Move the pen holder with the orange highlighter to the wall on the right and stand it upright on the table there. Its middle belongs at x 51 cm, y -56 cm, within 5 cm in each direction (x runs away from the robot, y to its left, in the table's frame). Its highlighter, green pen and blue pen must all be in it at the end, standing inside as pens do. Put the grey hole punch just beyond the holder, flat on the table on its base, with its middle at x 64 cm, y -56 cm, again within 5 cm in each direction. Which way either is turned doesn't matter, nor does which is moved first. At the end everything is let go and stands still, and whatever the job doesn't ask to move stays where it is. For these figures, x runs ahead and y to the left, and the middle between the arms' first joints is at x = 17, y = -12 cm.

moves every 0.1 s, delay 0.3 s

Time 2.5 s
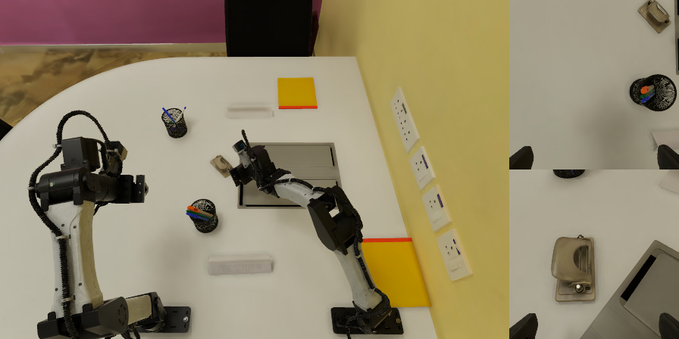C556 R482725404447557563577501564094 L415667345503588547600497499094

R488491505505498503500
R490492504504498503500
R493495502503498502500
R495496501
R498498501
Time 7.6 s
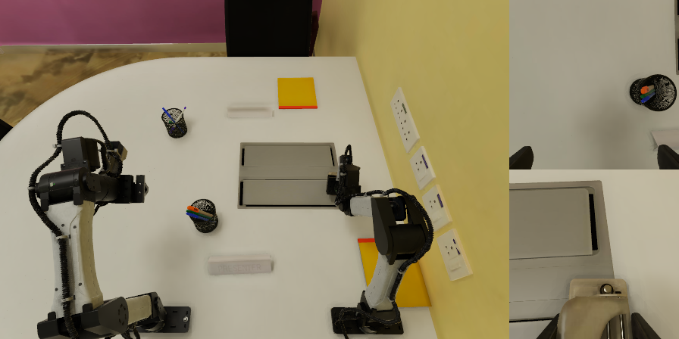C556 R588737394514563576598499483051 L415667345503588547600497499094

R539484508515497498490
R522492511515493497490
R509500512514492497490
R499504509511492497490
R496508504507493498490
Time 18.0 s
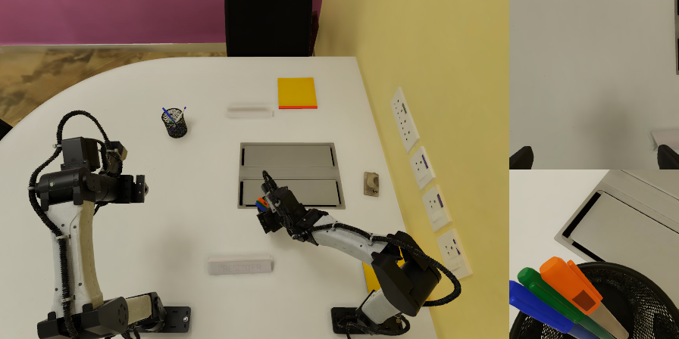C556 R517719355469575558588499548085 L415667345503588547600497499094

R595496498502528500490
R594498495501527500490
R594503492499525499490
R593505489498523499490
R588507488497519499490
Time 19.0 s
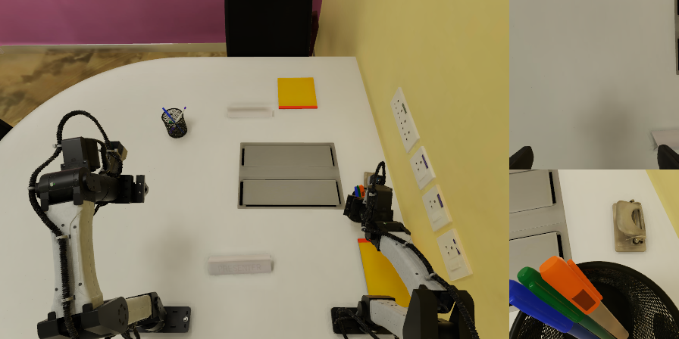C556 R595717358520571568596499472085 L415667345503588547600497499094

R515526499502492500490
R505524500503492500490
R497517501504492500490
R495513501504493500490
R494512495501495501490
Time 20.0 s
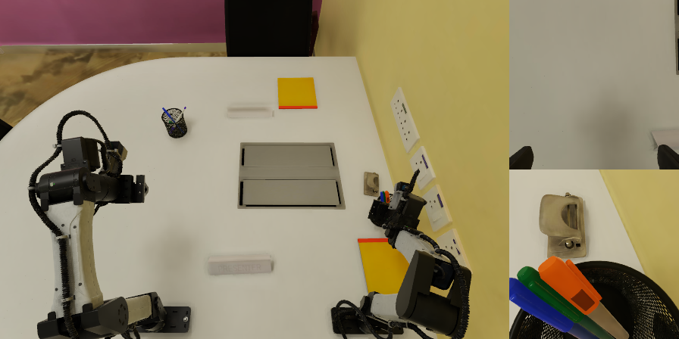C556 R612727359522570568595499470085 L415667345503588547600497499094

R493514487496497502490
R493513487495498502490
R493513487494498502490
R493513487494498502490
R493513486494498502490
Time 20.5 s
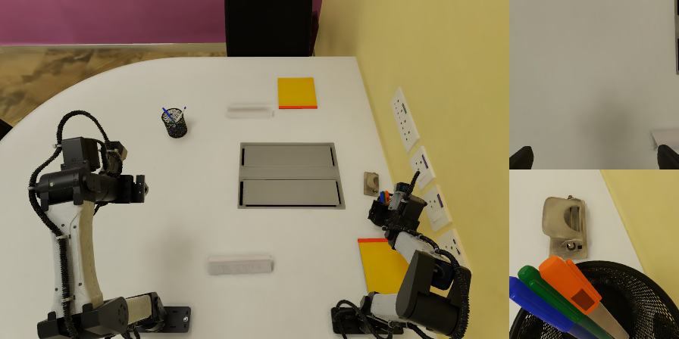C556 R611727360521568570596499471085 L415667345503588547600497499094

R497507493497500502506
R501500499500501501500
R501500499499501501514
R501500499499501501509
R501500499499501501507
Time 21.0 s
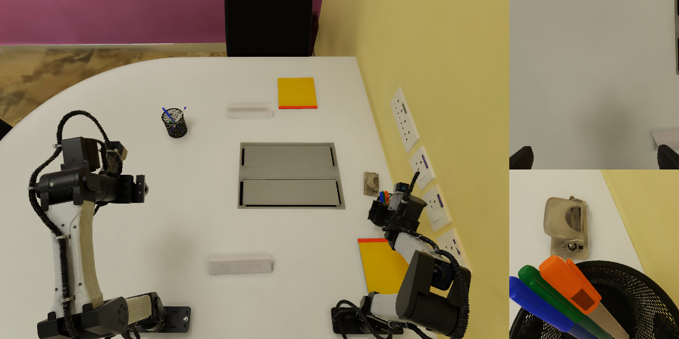C556 R611727360521568571596499472086 L415667345503588547600497499094

hold
hold
hold
R499491493
R497483487
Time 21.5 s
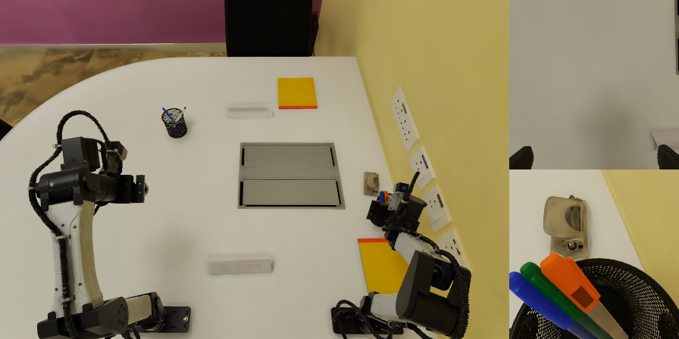C556 R611728359521568570596499472093 L415667345503588547600497499094

R493465475
R490451465
R486448457
R483454453
R478460459496498502500
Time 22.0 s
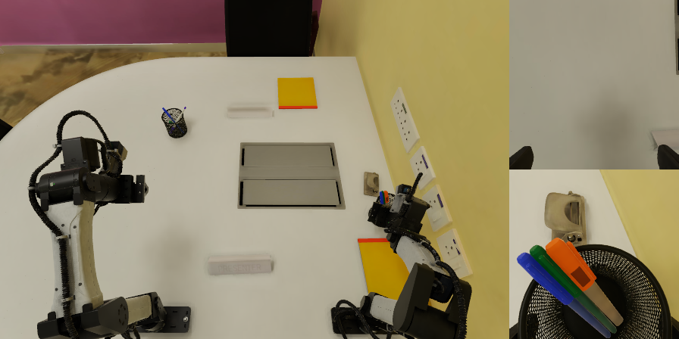C556 R610717352523566571595499470093 L415667345503588547600497499094

R474459466496498502500
R472463476497498501500
R471469481
R482481487
R494487490499503500500
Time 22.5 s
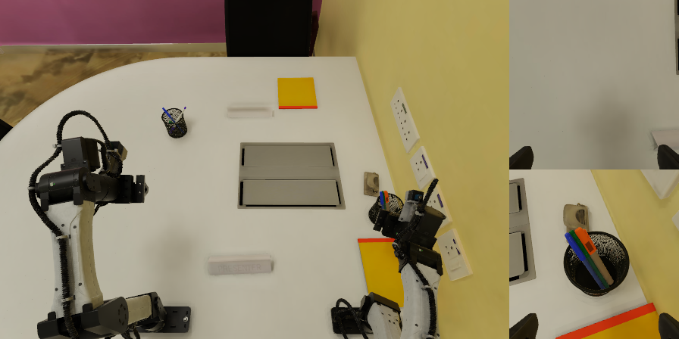C556 R603702340521567571596500472093 L415667345503588547600497499094

R503489494501505499500
R503486497503504499500
R503484500505503498500
R503483501505502498500
R502484502505502498500
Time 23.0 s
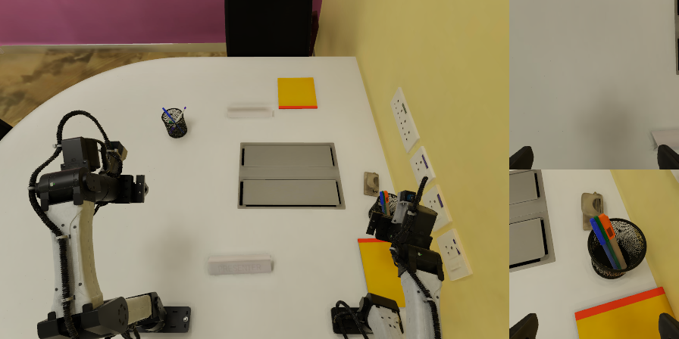C556 R597701337519572567596500473093 L415667345503588547600497499094

R501489502503501499500
R500496501
hold
hold
hold
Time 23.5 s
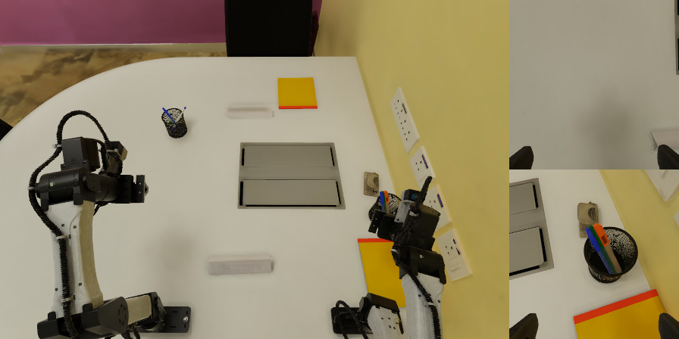C556 R598697337522568570596500471093 L415667345503588547600497499094

hold
hold
hold
hold
hold
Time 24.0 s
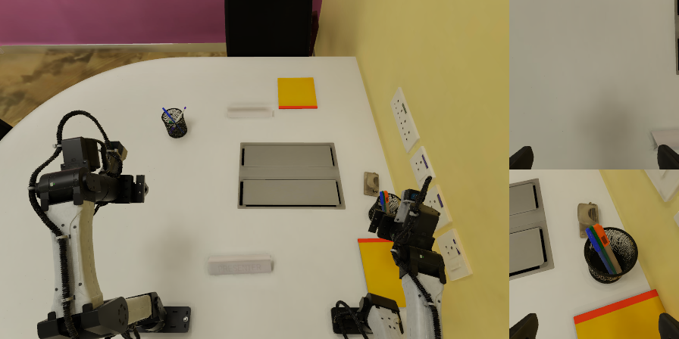C556 R598697337521568570596500471093 L415667345503588547600497499094

hold
hold
hold
hold
hold
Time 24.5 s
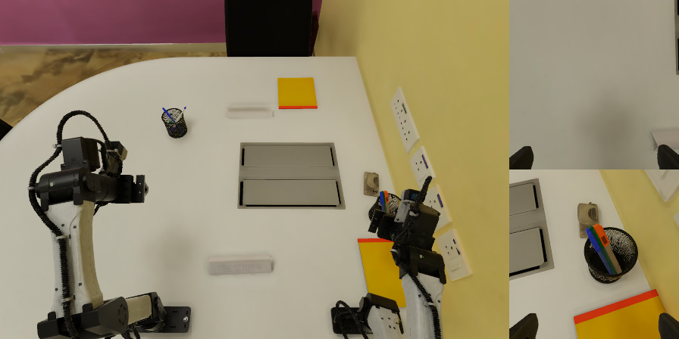C556 R598697337521568570596500471093 L415667345503588547600497499094

done
